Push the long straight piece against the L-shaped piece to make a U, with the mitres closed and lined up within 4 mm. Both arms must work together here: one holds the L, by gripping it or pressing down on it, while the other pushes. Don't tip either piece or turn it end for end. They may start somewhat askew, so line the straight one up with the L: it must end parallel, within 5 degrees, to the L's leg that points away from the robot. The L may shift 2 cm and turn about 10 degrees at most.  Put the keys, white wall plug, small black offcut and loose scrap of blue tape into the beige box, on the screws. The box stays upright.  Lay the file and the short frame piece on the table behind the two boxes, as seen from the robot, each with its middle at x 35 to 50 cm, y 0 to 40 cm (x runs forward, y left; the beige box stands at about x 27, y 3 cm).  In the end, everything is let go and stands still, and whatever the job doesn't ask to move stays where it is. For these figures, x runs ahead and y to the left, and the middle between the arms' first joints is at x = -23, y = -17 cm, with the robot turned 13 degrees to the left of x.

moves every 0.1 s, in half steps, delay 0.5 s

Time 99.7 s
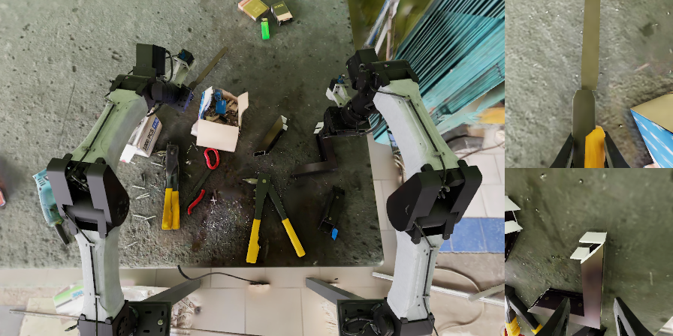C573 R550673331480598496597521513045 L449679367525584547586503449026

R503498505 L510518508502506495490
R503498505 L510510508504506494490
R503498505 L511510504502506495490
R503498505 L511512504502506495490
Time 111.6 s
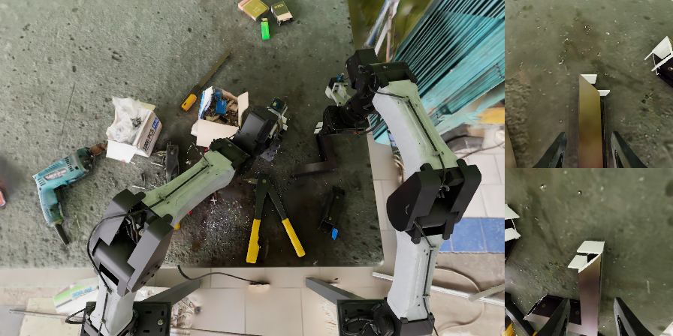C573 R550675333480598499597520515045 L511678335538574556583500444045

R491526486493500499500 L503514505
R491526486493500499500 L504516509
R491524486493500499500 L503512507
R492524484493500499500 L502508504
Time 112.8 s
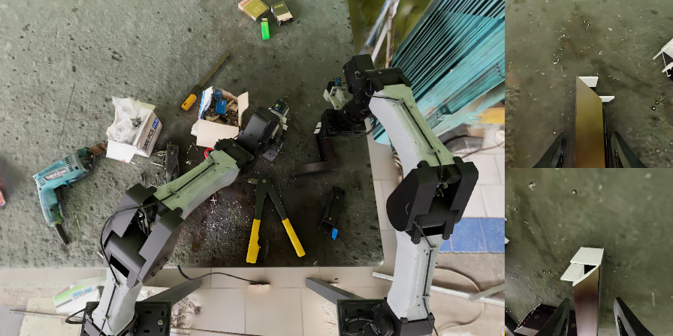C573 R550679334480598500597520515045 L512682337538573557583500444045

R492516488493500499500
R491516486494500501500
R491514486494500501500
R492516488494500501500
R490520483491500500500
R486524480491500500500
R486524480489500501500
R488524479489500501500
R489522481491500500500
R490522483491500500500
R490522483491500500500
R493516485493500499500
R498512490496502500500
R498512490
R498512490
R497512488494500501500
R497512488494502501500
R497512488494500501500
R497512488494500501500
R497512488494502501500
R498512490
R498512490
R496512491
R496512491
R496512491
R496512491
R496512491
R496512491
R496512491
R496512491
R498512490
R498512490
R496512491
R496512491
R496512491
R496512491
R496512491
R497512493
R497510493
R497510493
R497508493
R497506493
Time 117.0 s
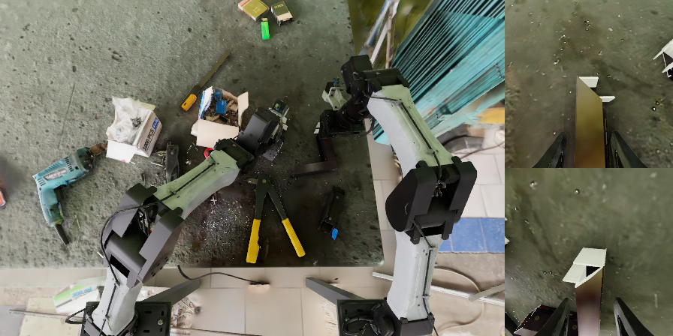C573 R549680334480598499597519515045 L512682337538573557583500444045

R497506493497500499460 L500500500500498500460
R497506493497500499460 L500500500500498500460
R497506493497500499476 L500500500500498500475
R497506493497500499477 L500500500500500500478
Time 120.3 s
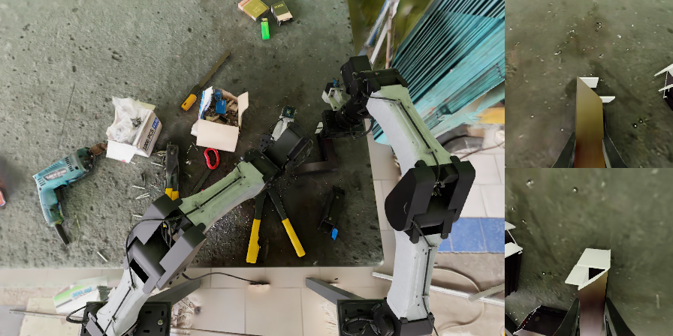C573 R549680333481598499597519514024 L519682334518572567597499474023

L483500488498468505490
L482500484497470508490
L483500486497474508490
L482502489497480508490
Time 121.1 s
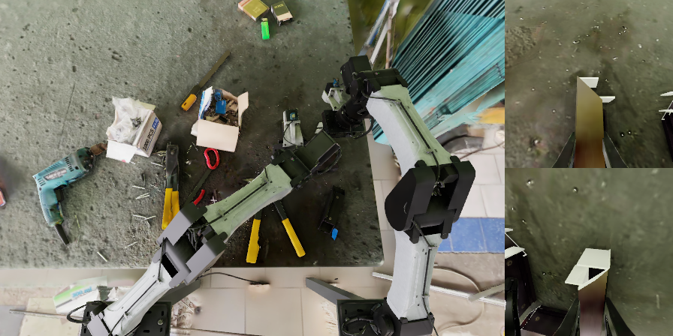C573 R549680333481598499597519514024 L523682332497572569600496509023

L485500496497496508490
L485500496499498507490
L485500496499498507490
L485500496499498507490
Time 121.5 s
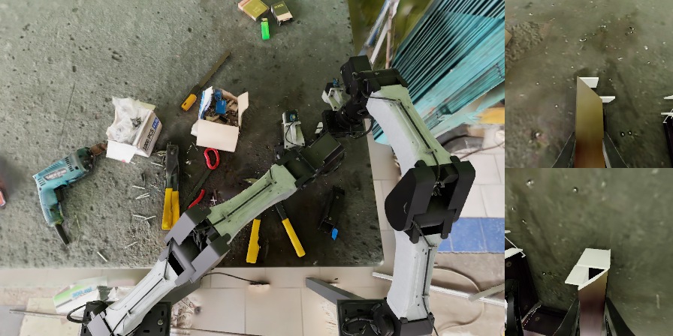C573 R549680333481598499597519514024 L522682331493573568599496515023

L487500495499498507490
L487500495499498507490
L485500496499498507490
L487500495499498507490
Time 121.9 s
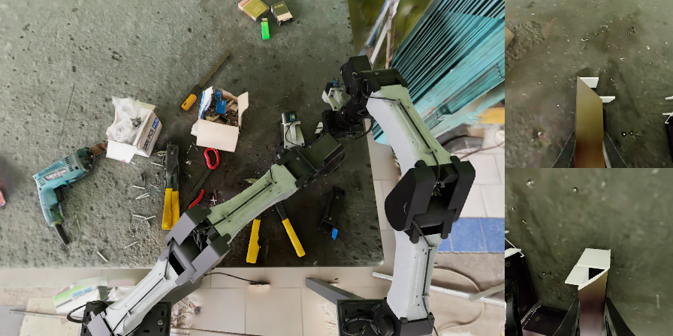C573 R549680333481598499597519514024 L522682331492573568599497515023

L487500495499498507490
L487500495499498507490
L485500496499498507490
L487500495499498507490
L487500495499498507490
L487500495499498507490
L487500495499498507490
L487500495499498507490
L489500496
L492500497
L495500498
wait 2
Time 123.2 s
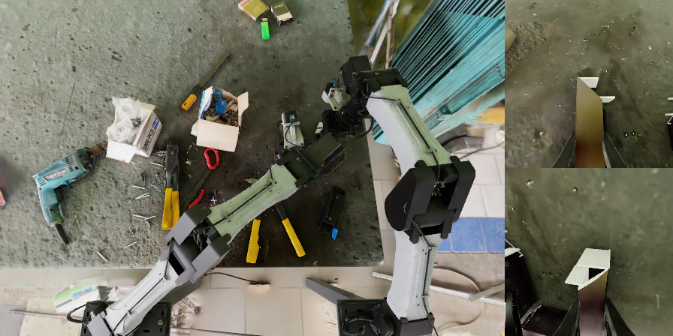C573 R549680333481598499597519514024 L521682331491573568599498516023

hold
L505500496
L507500492500502500490
L512500488
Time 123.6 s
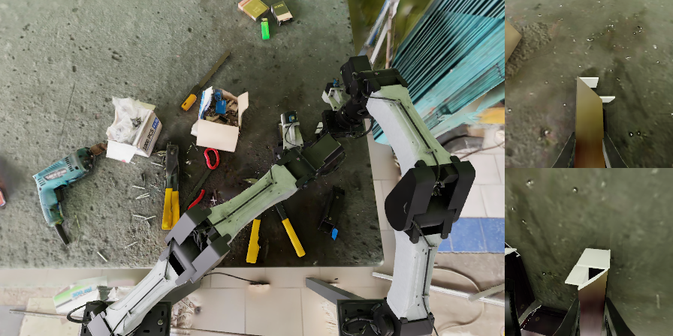C573 R549680333481598499597519514024 L520682330489572568599500516023

L517500485
L515500489499504498490
L515498489
L517500490
L514500491
L513498494
L512500497
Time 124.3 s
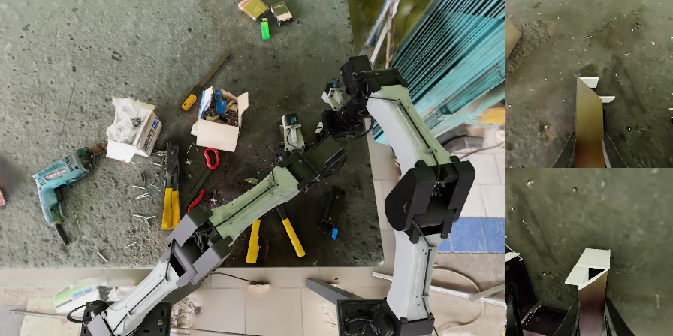C573 R549680333481598499597519514024 L521682329489572568599501516023

L510500498
L511498499
L509500500
L509498500
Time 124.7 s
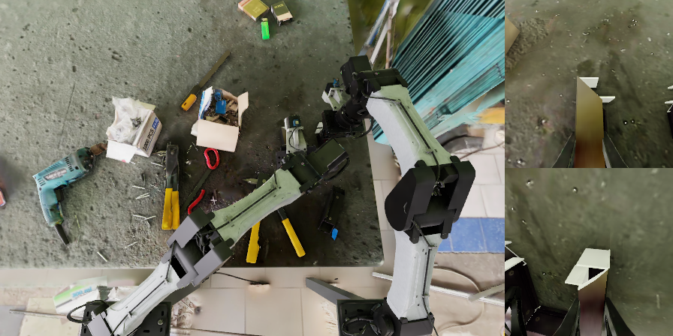C573 R549680333481598499597519514024 L522682327489572568599501515023

L511500499
L511500499
L511500499
L511500499
L511500499
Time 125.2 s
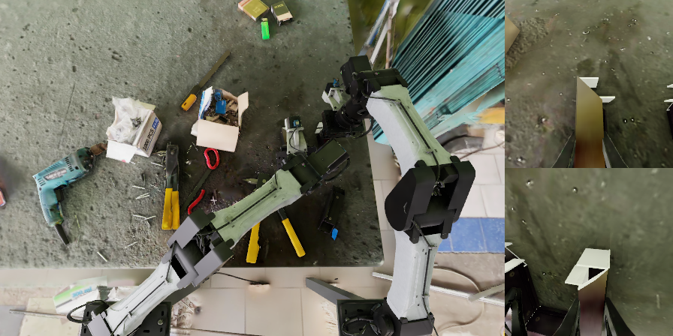C573 R549680333481598499597519514024 L522682327489572568599501515023

L509500500
L509500500
R506492508500500500531 L506498499500502496532
R509486516500500500531 L502496499500502496532
R509478516500500500526 L502492499501502497526
R507458521507500501500 L502484499
R508426518516500501500 L505476502
R509408520523500503500 L505476502
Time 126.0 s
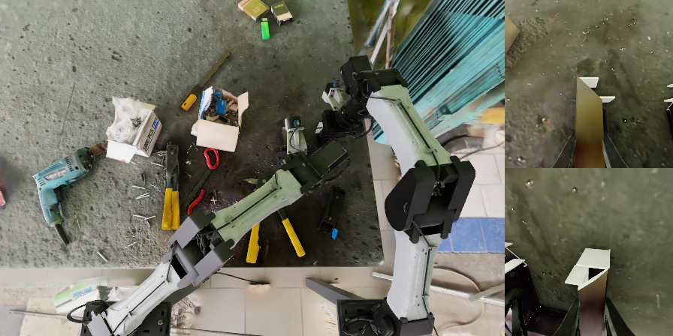C573 R549680333481598499597519514026 L522682327488572568599502515025

R515390513530500504500 L502456499502504495500
R523368507537500505500 L498436496502506495500
R544356495542508500500 L496408491502508495500
R559358490544516495500 L497380488504512494500
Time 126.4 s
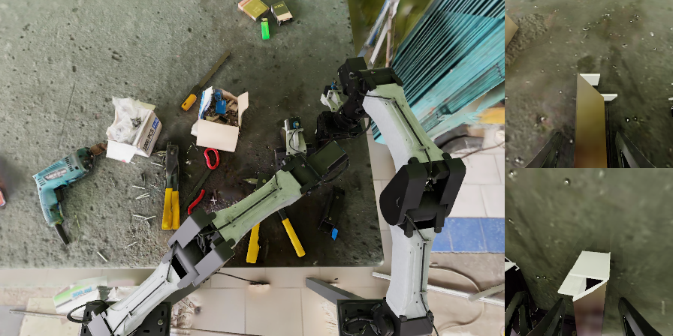C573 R549683333481598494597519513054 L522684327488573568599502515053

R573380482540522491507 L503380477506512493500
R582398482538524487507 L507398464505512496500
R580412483535526486500 L512426455504510498500
R578414484533526485500 L518452443503516501500
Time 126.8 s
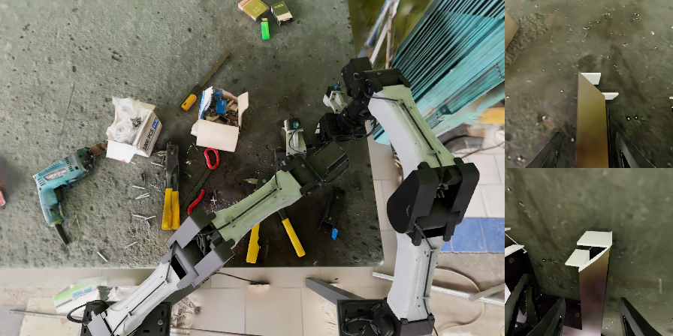C573 R550677329481598496597519513054 L522683326488573567599503515053

R578410482533526485500 L519464436504522500500
R579410479533526485500 L519460436508524498500
R580412474533526485506 L535450438514526491500
R582414473533524485506 L546448437516526486500
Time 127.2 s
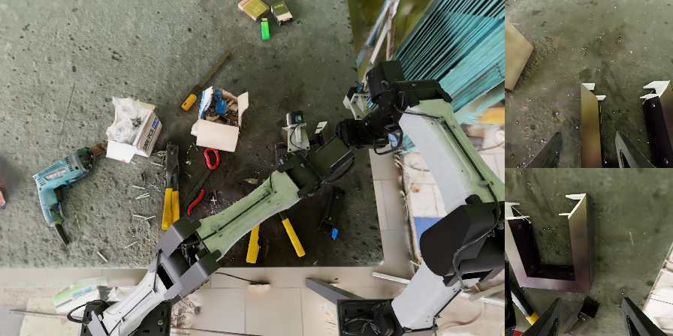C573 R558665319484599505598516508060 L523669323493571570599499511053

R581416471530524484500 L550454433516528486500
R563426489527518487500 L537458456513520490500
R562430487526520486500 L535460457513518490500
R566432476526520484500 L536462453513518490500
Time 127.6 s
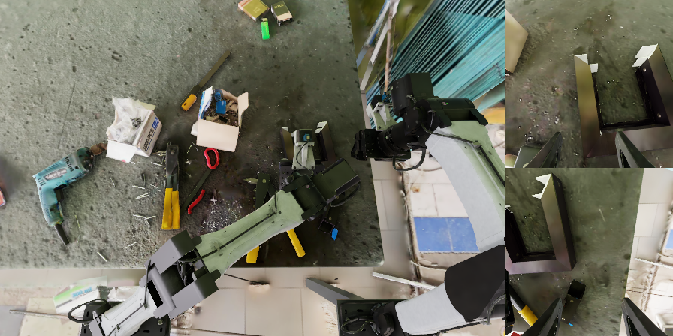C573 R567659311490599512599510499061 L525671311496573569600504501053

R577430462526524484500 L534468440514520491500
R567430478526520486500 L528462456513514490500
R570430479526520486512 L534460454515516489500
R573438471525522486512 L532460454515518489500
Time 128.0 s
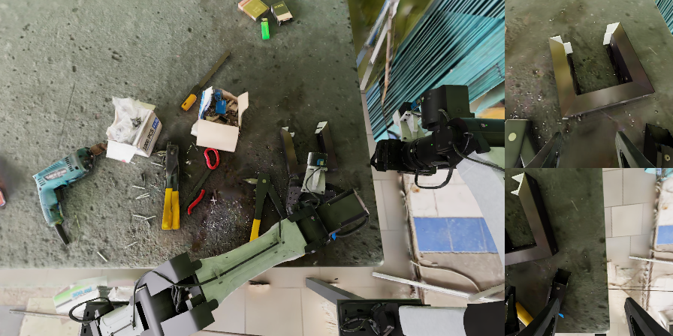C573 R576653305496598518599506490066 L532670299507570571599503487053

R581440461525524486506 L530464451516520491500
R590434456526526486509 L529462458515520489505
R591434458528524485509 L530460464515520489505
R587438460526522484505 L526458475512516488500
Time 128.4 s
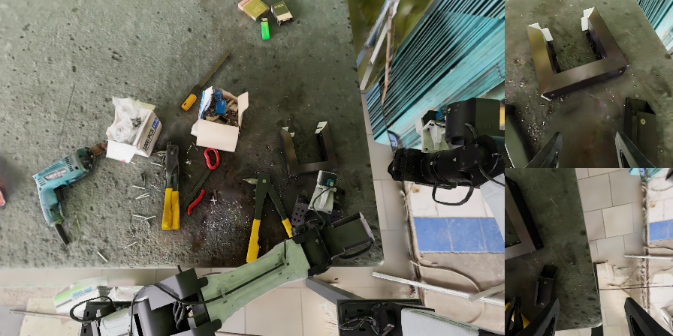C573 R584649298502597522598503482068 L537673289514569571597502478053

R581444465526520484507 L523456483510510489500
R569446473524516485506 L518458487510506489500
R561448479524512485500 L515462489508504490500
R549448491522508485500 L512464492507502492500
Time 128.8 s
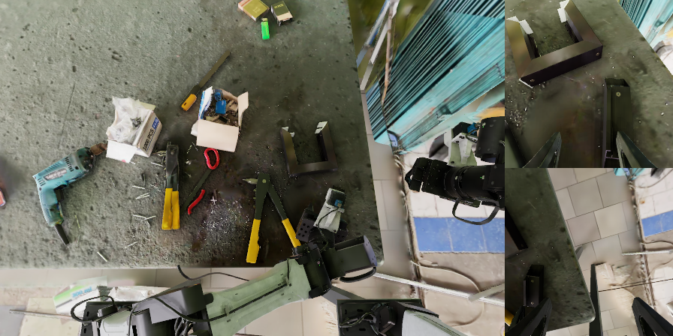C573 R594646290506596526595502470083 L541675280522567571595503468056

R541450494522506485500 L510472493506502493500
R537450498522506485500 L510478498506500493500
R536450497522506485500 L511482499506500493500
R531450501522504485500 L512482501506500493500
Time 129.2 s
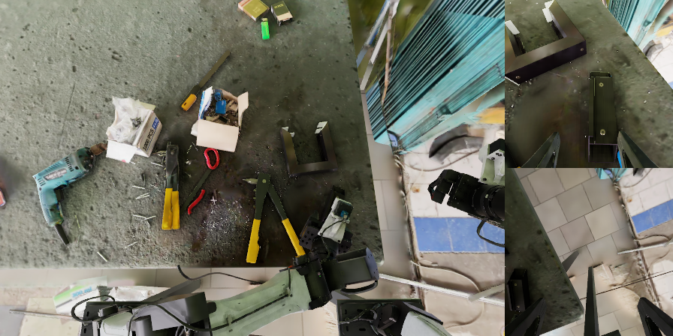C573 R604644283512595528591501459092 L544675276527565571593502463057

R525452506521502488500 L510488507506500493500
R520454510519502489500 L509494511506500495500
R518454511518502487500 L509500516506500495500
R518454511518502487500 L508506518505500497500
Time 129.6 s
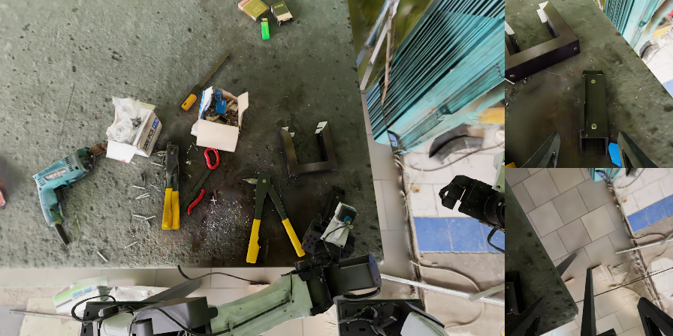C573 R608643280515595529589500455092 L546674274529564571592502461057

R518454511518502487500 L505504515
R520454510518502487500 L506498513
R518454511518502487500 L506490513505502496500
R518454511518502487500 L504488514505500496500
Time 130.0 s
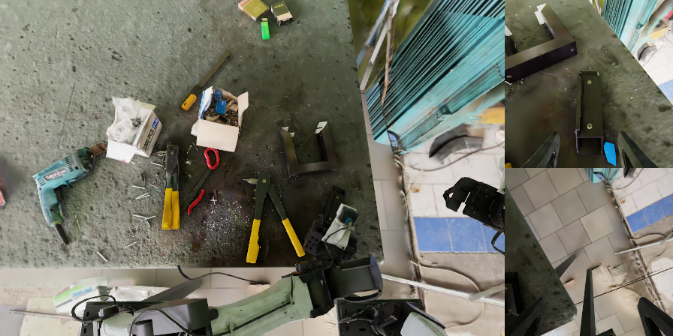C573 R610643279515594530589500454092 L547674273530563571592500461058

R518454511518502487500 L503490512
R518454511518502487500 L501492511
R518454511518502487500 L501492511
R518458511516502488500 L501492511
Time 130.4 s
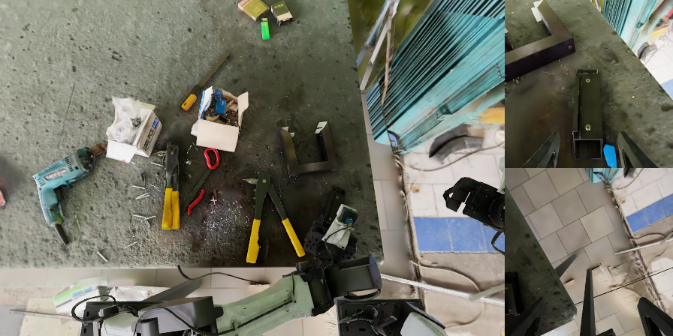C573 R610643279515594530589500454092 L547676273530563571592501461058

R518462510515502489500 L501492511
R518462510515502489500 L501492511
R518462510515502489500 L501492511
R518462510515502489500 L501492511
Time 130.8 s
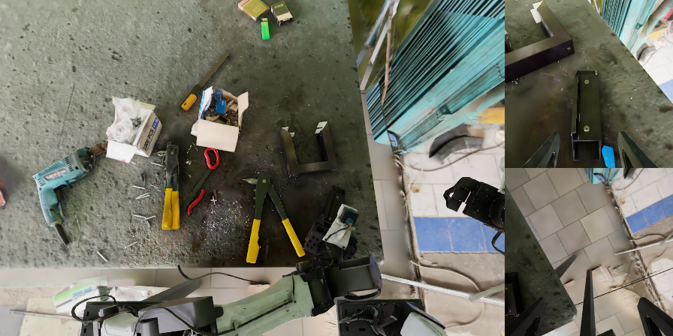C573 R610642279516594530589500454092 L548676273531563571592500460058

R515464509515500489500 L498494510
R517464508515502489500 L495496509
R515466509514500491500 L496498506
R512474508510500493500 L496498506
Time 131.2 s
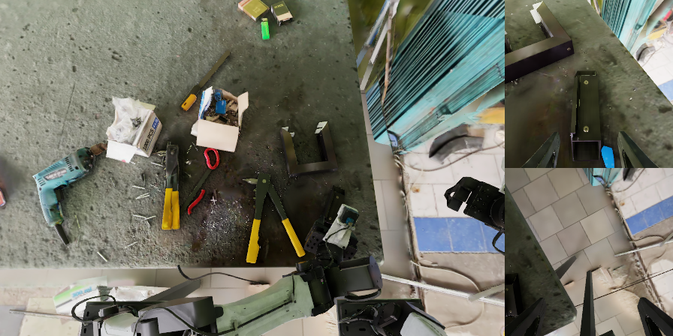C573 R610642279516594531589500454092 L548675274531563572592500460058

R510476508508500494500 L496498506
R509476509508500494500 L496498506
R509476509508500494500 L496498506
R509476509508500494500 L496498506
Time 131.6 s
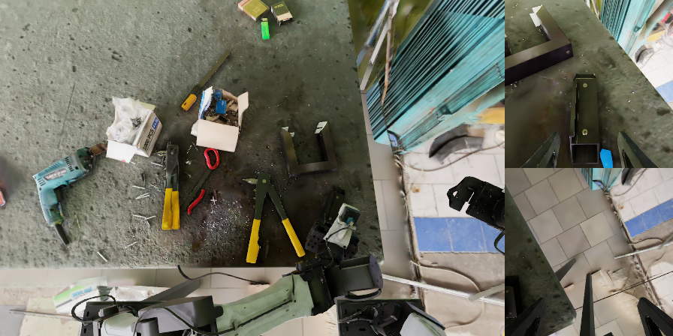C573 R610641279518593533589500454092 L548675274532562572592500460058

R509476509508500494500 L496498506
R509476509508500494500 L495498504
R508480507506500495500 L497498503
R505488502
R502494499
R502498499
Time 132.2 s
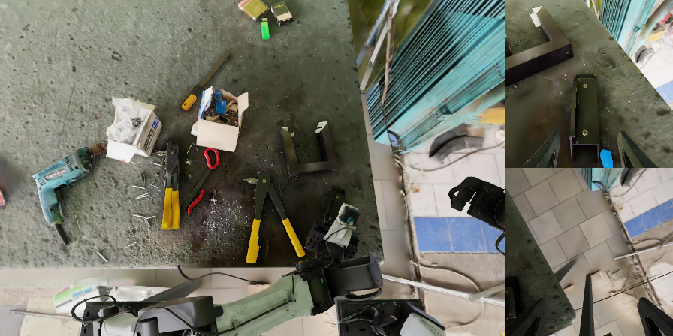C573 R611640279518592534589500454092 L548675274532562572592500460058

hold
L501510506
L503520512
L506528517
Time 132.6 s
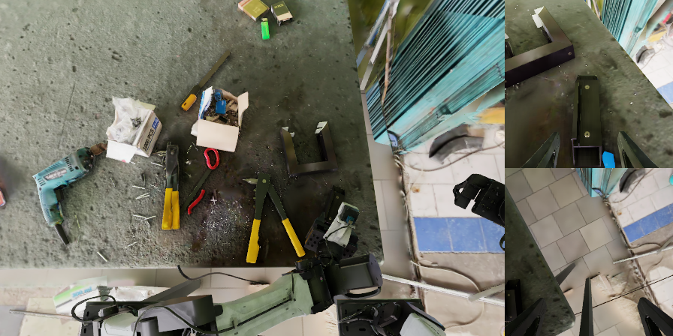C573 R612638280520591537589499454092 L548675275531562572592500461058

L506538517499498503500
L505532511
L510522508
L514510507
L517508508
L515514509
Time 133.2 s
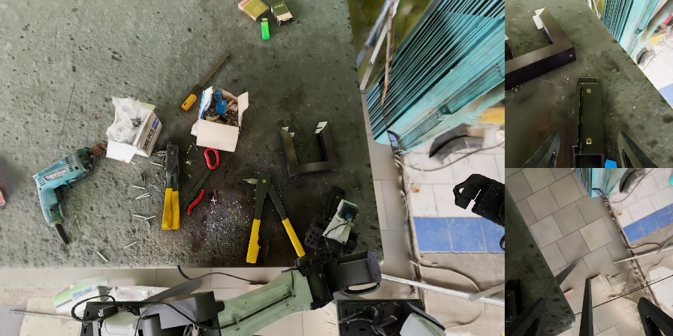C573 R612637280520591537589499454092 L548676277531561573592500461058

L513518509
L513518509
L514512507
L514506502
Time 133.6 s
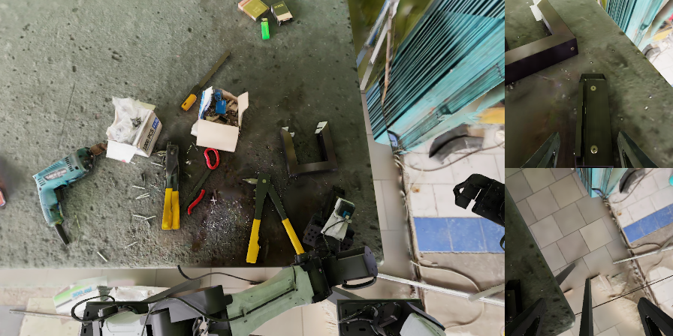C573 R612637280520591537589499454092 L548680279529562573593502462058

L513502499
L512502497
L512502497
L512502497
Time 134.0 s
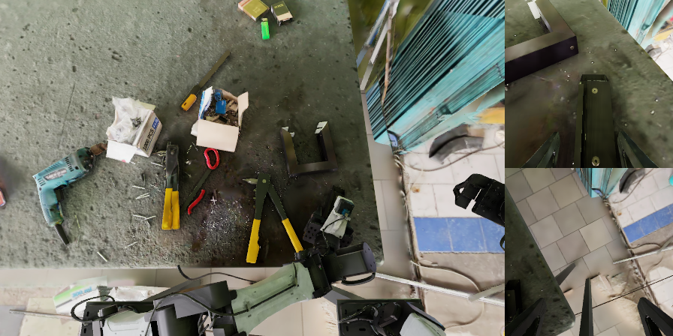C573 R612637280520591537589499454092 L548683280528562574593502463058

L512504497
L510504498
L510504498
L509504496
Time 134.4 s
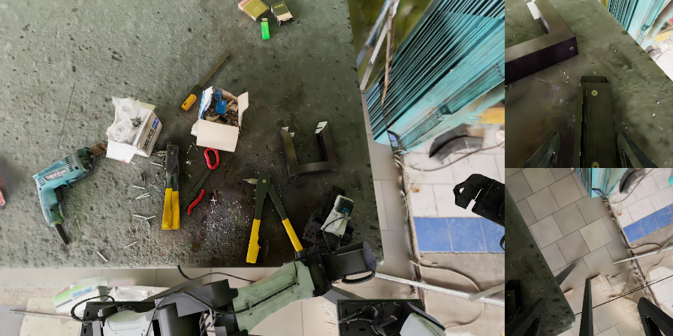C573 R612637280520591537589499454092 L549683281529561574593502463058

L509504496
L509504496
L509504496
L509504496
L509504496498502496460
L507504497498502496460
L505504496497502499460
L505504496497502499468
L505504496497502499468
L505504496497502499468
L505504496
L505504496
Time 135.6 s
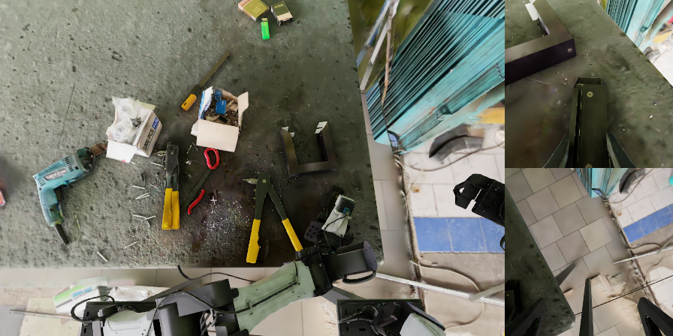C573 R612637280520591537589499454092 L549683281529561574593501462033

L503504497
L503504497
L501504497
L501504497
L500504496
L499504498
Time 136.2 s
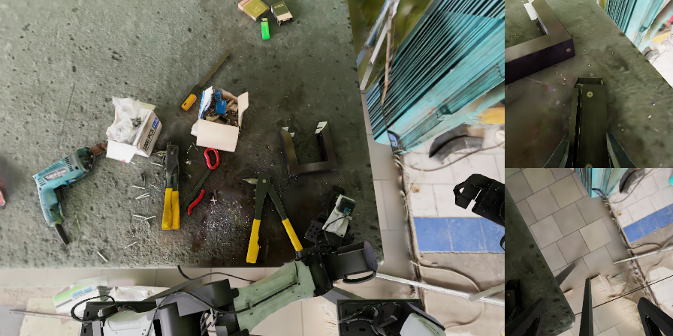C573 R612637280520591537589499454092 L550683281530561573593500462033

L500504496
L499504498
L501504497
L501504497
L499504498
L498504496
L498506496
L498482496
L498458496
L492432502498498501490
L484408509
L469388523501496497490
L458372537504494494490
L436364558506488493490
L419372568505486496490
L404388573502486499490
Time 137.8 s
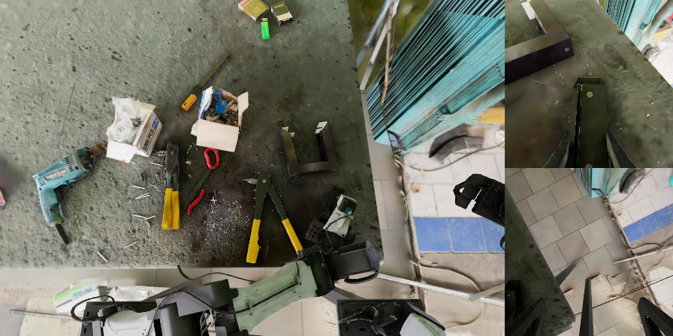C573 R612637280520591537589499454092 L550682280529563572592502461033

L395400573501488502490
L403414562500490504490
L415424550502494504490
L426432541501496502490
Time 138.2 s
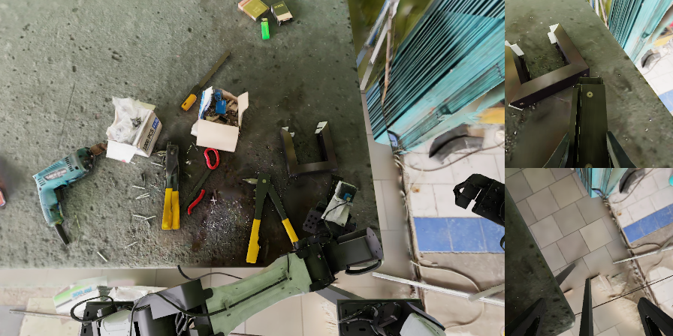C573 R612637280520591537589499454092 L545668287528562574594500465033

L447446524
L446448527500498500490
L440448532500496500490
L429442542502496499490
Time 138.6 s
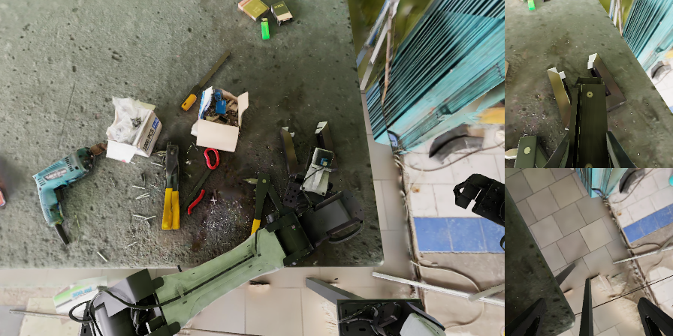C573 R612637280520591537589499454092 L530655301521561576597499474033

L441442534
L441440534505496497490
L443448533504496498490
L433452540
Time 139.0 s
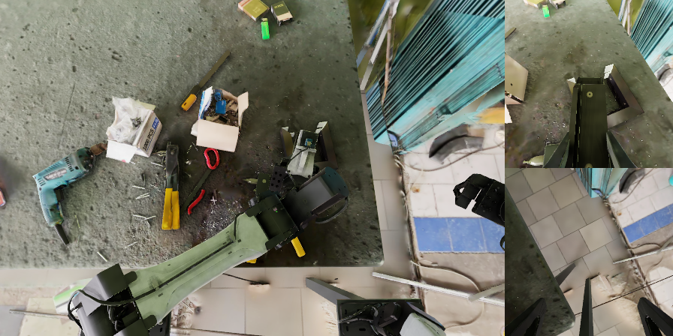C573 R612637280520591537589499454092 L523650307518562576597500476033

L443454533504496498490
L439450535505496497490
L442452536505496496490
L434452544505496496490
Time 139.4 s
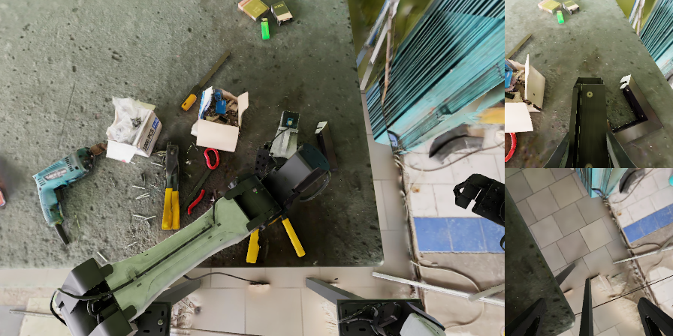C573 R612637280520591537589499454092 L514646315515562577598501480033

L443454535505496496490
L444452537506498495490
L449450537508498494490
L444450546508498494490
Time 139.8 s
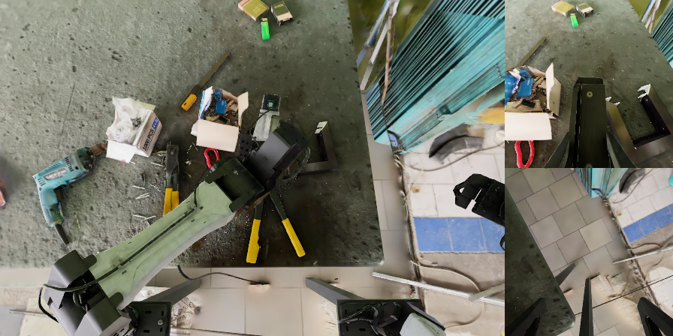C573 R612637280520591537589499454092 L505645323511563577599502484033

L452448540510498493490
L452446544510498493490
L456448547512498492490
L447450557512498492490
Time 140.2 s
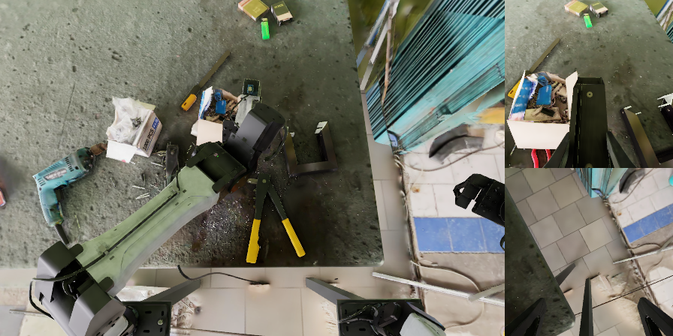C573 R612637280520591537589499454092 L495645330508565576599503488033

L457458546511498495490
L456466549509498496490
L459476550507498497490
L452482558505498497490
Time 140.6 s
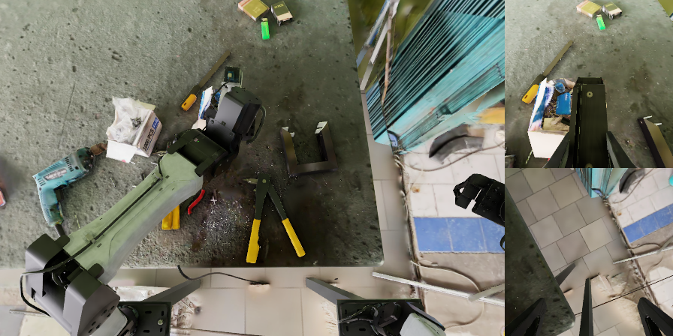C573 R612637280520591537589499454092 L486644337505565576600503491033

L456484547505498497490
L454480548505496497490
L456478549505498497490
L450476558505498497490
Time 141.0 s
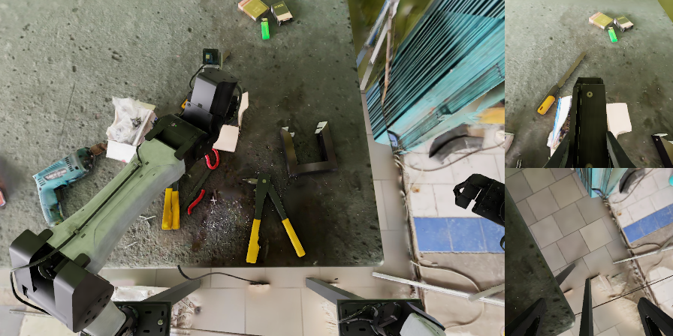C573 R612637280520591537589499454092 L477641345504563578600501494033

L457484544
L451488542503498501490
L454490543503498501490
L447486553503496501490
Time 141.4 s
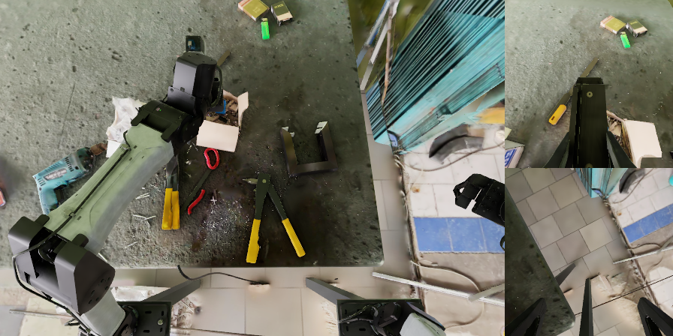C573 R612637280520591537589499454092 L468641353501563578600501498033

L455488541
L450488540500496500490
L449492541500498500490
L443490553502498499490
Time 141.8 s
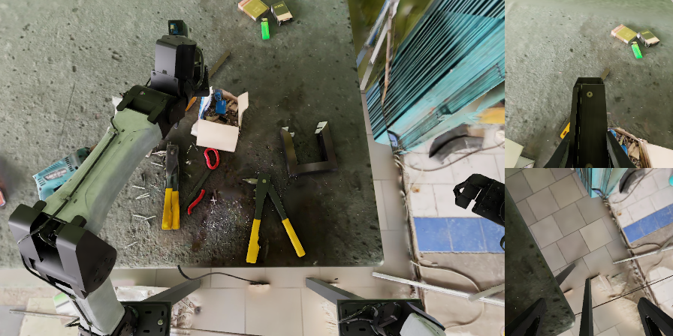C573 R612637280520591537589499454092 L460640362499562579600500501033

L453494537
L453506537500496500490
L456512538500496500490
L451514551500494500490
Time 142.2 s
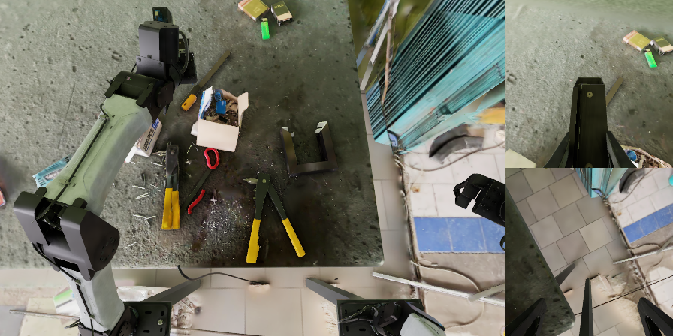C573 R612637280520591537589499454092 L451640370496561579600500505033

L458512537
L459528530498494501490
L464544523498494501490
L466552531502494499490
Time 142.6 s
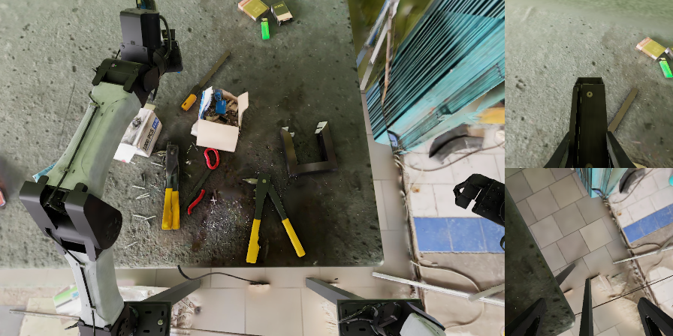C573 R612637280520591537589499454092 L442641377494561579600500508033

L475536527
L479538525506494499490
L488536521511494499490
L492548521513492499490
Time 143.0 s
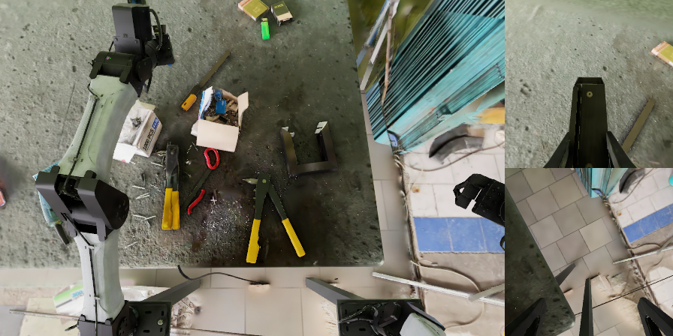C573 R612637280520591537589499454092 L435646384490562578599500512033

L493542514508492498490
L490540518511490499490
L490540520513488499490
L491536515511488499490
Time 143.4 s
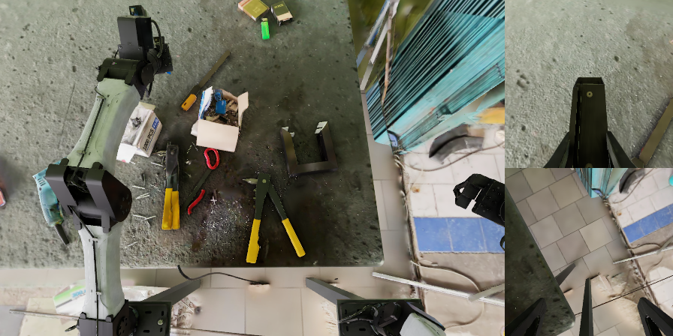C573 R612637280520591537589499454092 L431657387488564576599501515033

L492540512508490498490
L493534510508490498490
L494528511508492498490
L494528511508492498490
